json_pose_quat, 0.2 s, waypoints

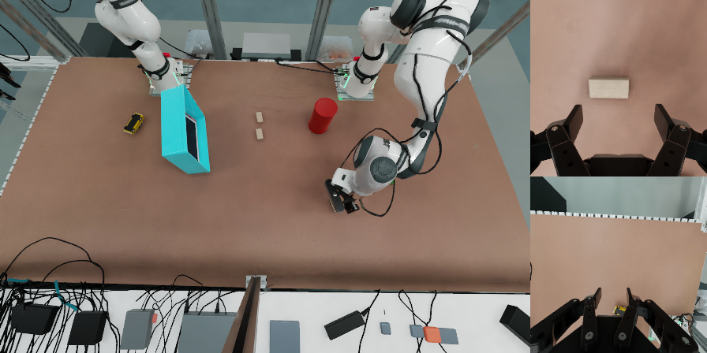R 309 -921 301, 0 0 -100, -100 -2 0, 55. L 647 346 77, 1 0 -100, -95 -32 -1, 80. Camera 840 28 931, -32 0 -95, -2 100 1
{"right": {"position": [0.309, -0.921, 0.301], "rotation": [0.000, -0.716, 0.698, 0.001], "gripper": 0.055}, "left": {"position": [0.647, 0.346, 0.077], "rotation": [0.004, -0.814, 0.581, -0.001], "gripper": 0.080}}

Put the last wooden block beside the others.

{"right": {"gripper": 0.054}, "left": {"position": [0.656, 0.347, 0.059], "rotation": [0.000, -0.806, 0.592, 0.000]}}
